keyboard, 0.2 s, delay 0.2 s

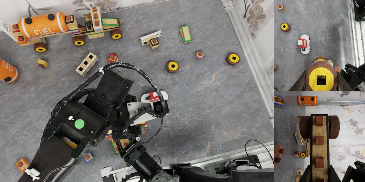R -58 586 28, -69 0 72, 0 -100 0, 31. L 5 537 71, 49 87 10, 16 2 -99, 51. Camera 759, 0 96 27, 100 0 0

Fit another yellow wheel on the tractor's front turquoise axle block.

R> x31 L> a1 f4 w1 j1 x41
